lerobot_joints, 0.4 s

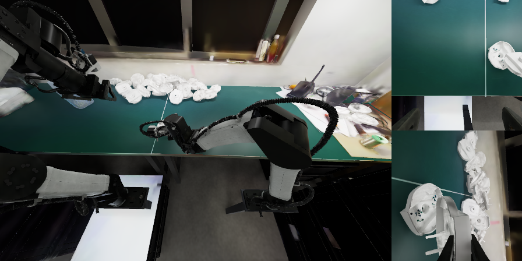R joints 63 115 66 27 28 -64, 315 140 134, 79 52 -33, 41 -4 91, 19. L joints 13 78 98 -83 5 11, 282 357 302, 45 1 -89, 0 -100 -1, 91. Camera -71 -4 557, 62 1 -78, 2 -100 0
{"right_j1.pos": 63.4, "right_j2.pos": 114.7, "right_j3.pos": 66.1, "right_j4.pos": 26.6, "right_j5.pos": 28.5, "right_j6.pos": -64.2, "right_grip.pos": 20, "left_j1.pos": 12.6, "left_j2.pos": 78.2, "left_j3.pos": 97.8, "left_j4.pos": -83.0, "left_j5.pos": 5.1, "left_j6.pos": 11.1, "left_grip.pos": 97}

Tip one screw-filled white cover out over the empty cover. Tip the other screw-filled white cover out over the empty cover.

{"right_j1.pos": 66.1, "right_j2.pos": 118.0, "right_j3.pos": 60.2, "right_j4.pos": 48.5, "right_j5.pos": 34.8, "right_j6.pos": -73.6, "right_grip.pos": 16, "left_j1.pos": 12.6, "left_j2.pos": 78.2, "left_j3.pos": 97.8, "left_j4.pos": -83.0, "left_j5.pos": 5.1, "left_j6.pos": 11.1, "left_grip.pos": 97}
